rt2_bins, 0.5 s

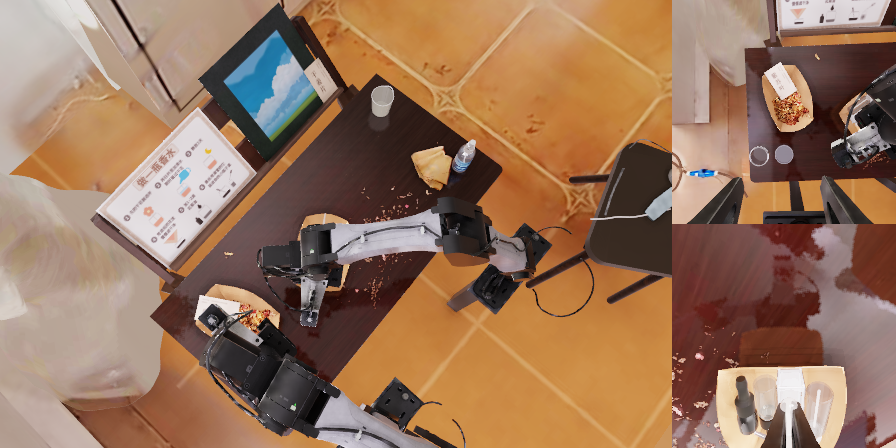R 304 81 63, 3 2 -100, 82 56 4, 5. L 269 270 302, 46 -1 -89, -1 -100 0, 59. Camera 128 215 1230, 18 -20 -96, -75 -67 0

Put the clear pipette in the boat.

0 128 128 118 125 131 128 255 128 128 128 128 128 128 89
